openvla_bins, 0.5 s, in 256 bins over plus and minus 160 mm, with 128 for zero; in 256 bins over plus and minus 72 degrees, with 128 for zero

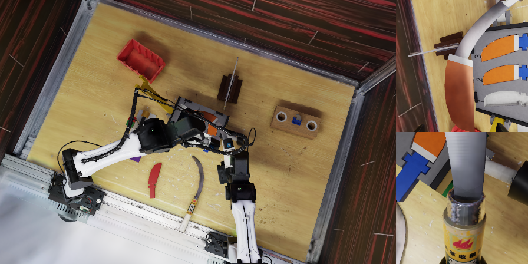R 108 106 1362, -11 -31 95, 98 -20 4, 23. L -3 -31 1230, 41 -26 87, -40 81 43, 55. Camera 1469, 0 -21 -98

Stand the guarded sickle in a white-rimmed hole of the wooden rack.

128 128 128 128 128 128 0 128 128 128 128 128 128 153
